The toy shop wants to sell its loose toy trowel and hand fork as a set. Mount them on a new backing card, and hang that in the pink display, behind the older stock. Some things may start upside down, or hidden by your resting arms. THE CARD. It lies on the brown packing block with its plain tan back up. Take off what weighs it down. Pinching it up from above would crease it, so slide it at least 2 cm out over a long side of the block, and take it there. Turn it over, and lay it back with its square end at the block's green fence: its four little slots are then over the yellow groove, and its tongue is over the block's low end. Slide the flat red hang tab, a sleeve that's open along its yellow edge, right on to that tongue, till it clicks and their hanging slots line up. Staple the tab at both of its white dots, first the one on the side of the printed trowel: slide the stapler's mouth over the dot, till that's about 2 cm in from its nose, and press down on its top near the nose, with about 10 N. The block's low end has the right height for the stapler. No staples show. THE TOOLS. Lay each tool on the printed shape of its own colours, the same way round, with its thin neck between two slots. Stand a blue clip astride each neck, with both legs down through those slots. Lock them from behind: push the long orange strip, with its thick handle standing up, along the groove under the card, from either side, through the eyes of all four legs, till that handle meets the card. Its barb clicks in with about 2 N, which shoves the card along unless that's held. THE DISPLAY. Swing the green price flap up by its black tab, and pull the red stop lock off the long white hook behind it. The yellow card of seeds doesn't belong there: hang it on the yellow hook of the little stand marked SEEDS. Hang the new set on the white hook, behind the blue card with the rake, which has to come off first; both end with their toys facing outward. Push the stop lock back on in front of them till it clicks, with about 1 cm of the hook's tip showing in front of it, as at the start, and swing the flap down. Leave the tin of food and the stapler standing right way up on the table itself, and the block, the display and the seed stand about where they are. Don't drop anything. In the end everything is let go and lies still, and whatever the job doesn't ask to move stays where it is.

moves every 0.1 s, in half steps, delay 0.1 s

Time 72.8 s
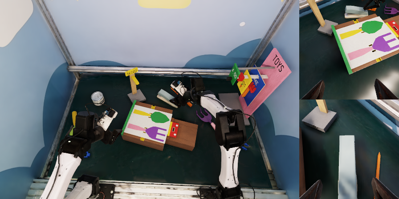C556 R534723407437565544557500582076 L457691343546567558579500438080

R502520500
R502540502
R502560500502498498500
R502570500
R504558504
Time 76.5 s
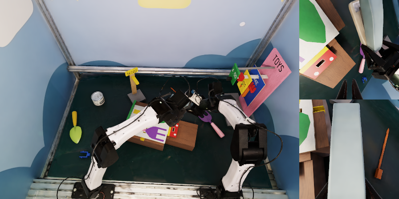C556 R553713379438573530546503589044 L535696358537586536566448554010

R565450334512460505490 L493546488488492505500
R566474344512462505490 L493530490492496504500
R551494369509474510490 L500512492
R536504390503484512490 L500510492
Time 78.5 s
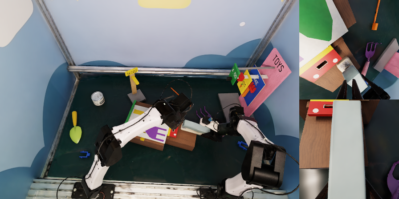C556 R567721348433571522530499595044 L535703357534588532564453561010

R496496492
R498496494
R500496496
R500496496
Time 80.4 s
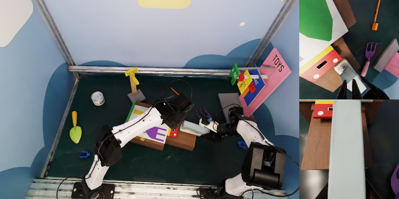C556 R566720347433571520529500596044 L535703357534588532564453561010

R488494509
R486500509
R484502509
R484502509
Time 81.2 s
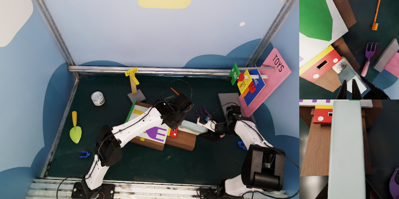C556 R563720348433571521529499596044 L535703357534588532564453561010

R469502512503500510490
R465504514503498510490 L502504500
R467504514503500510490 L502508500
R479504513501502510490 L502508500
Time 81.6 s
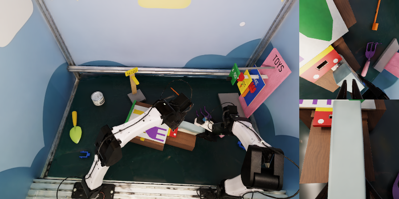C556 R560720348433571521528499596044 L535703357534589532564454561010

R481506513499502510490 L504508500
R479506513499502510490 L506506502
R479508513499502510490 L508504502
R483508511499502510490 L510496503504502494500
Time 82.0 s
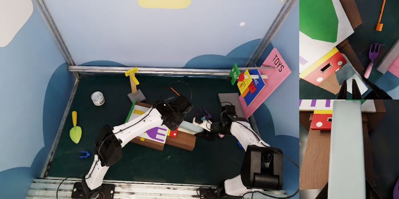C556 R558720349433571521529499596044 L534706356532590530565456562010

R486508509499502510490 L510488505506502494500
R490508507499502510490 L510486503506502494500
R490508507498500508490 L510484503506502494500
R490506507498500508490 L510484503504500494500
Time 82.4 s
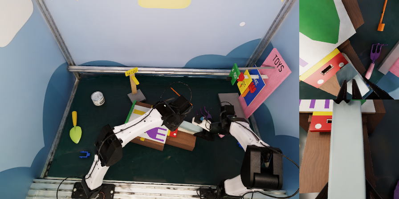C556 R557721349433571522530499595044 L534707356532590530565456562010

R490506507498500508490 L508484504504500494500
R490504507498500508490 L506484502504500496500
R490500505500500508490 L506486500
R494498500 L502488500
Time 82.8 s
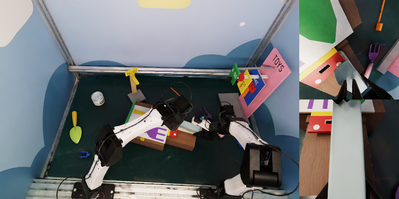C556 R557722350431570521530500595044 L535707357533589531565454561010

R496498498 L502488500
L500488502
L498488502
L498488502
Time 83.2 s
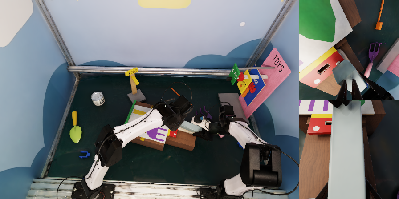C556 R556722350430568521530501595044 L535707356534589531565454561010

L498490502
L500490502
L500490502
L500490502
L500490502
L500492500
L500494500
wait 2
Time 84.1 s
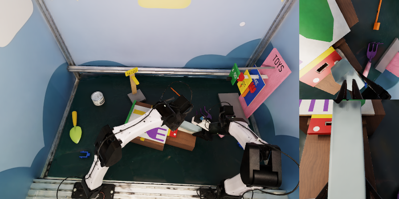C556 R556722350430568521530501595044 L536705357534588532564453560010

L498504500
L498504500
L498504500
L494514502498500498500
L492522504496500494500
L482540495492500500500
L475552487486500505500
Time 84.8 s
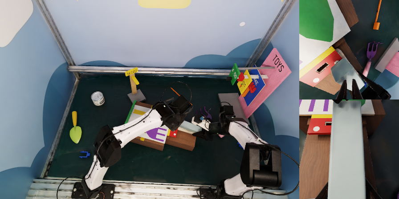C556 R556722350430568521530501595044 L535706356535588532564453560010

L471578485481500513500
L469602482477500521500
R500496502 L465612476475500525500
R500496504 L458622470472500532500
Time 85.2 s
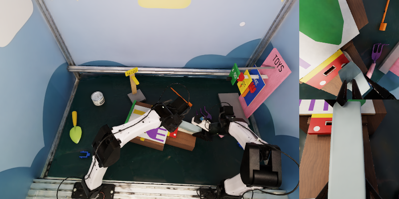C556 R556722350430568521530502595044 L533709355533589530565455562010

R500496504 L454626464470500534500
R500496504 L448636459468500538500
R500496504 L450630459468502536500
R500496504 L446632455468502536500
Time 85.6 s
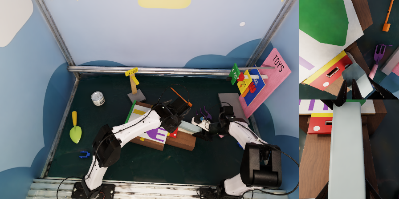C556 R556722350430568521530502595044 L532710355532590529565457562010

R500496504 L446632455468502536500
R500496504 L446632455468502536500
R500496504 L448630455466502538500
R500496502 L448632455466502538500
R500496502 L448630455466502538500
R500496502 L448630455466502538500
R500496502 L448630455466502538500
R500496502 L448630455466502538500
R498496502 L441642451464502542500
R498496502 L435654445460502546500
R500496502 L431656444458502548500
R500496502 L427660440458502548500
R500496502 L427658440458502548500
L427658440458502548500
R498496502 L427660440458502548500
L427660440458502548500
L427658440458502548500
L427658440456502548500
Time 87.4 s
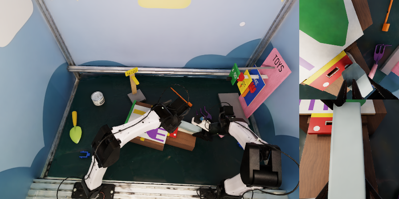C556 R556722350430569521530501595044 L532710355533590529565456562010

L427658440456502548500
L427658440458502548500
R500500502500500496507 L427658440459502550500
R500500502498500494500 L427658442459502550500
R500502502500500494500 L427658440458502548500
R500504500 L429660440456502548500
R500506500 L429660440456502548500
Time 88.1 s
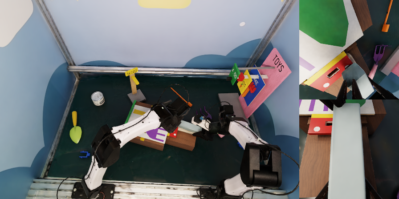C556 R556722350431569520530502595044 L532710355532590530565456562010

R500506500 L429660440456502548500
R500506500 L429660440456502548500
R500506500 L429660440456502548500
R500506500 L429660440456502548500
R502506500 L429658440456502548500
R502506500 L429660440456502548500
R502506500 L429658440456502548500
R502506500 L429658440456502548500
R500506500 L429658440456502548500
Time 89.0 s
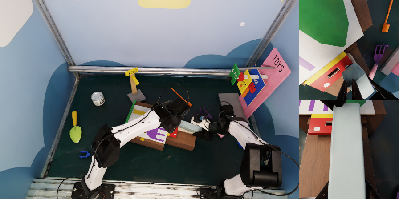C556 R556721350431570521530501595044 L532710355532590530565456562010

R502506500 L429660440456502548500
R502506500498500498490 L452614454468508536500
R502506500 L472570469477514525500
R500506500 L491534482487526515500
R502506500 L510496495496536504500
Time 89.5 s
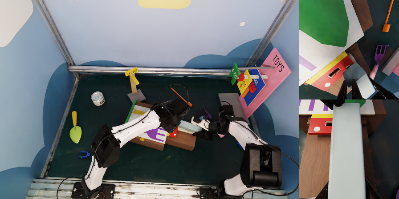C556 R556721350431570521529501596044 L531710355531591529567458561010

R506506500 L530466508504538494500
R506506500 L543442524511536485500
R506506498 L540472528509530489500
R506506500 L533516524502526498500
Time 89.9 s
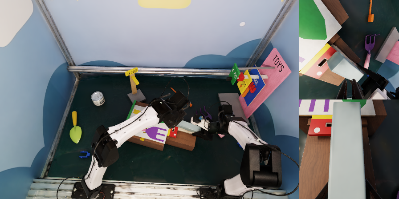C556 R556721350431570521529501596044 L536697356542586529572449547010

R506506500 L521554515494520506500
R506506500 L515564509492514508500
R524498497500500498490 L497546484492508508500
R542490496502498496490 L486526465496502506500
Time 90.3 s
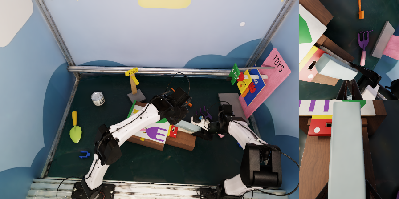C556 R556721350431570521529500596044 L539697358545585527574447541010

R553490485 L482524455496502506500
R557498473498496496490 L484510453
R552508461492494498490 L496504456500502498500
R550512455490492499490 L496514458498502498500
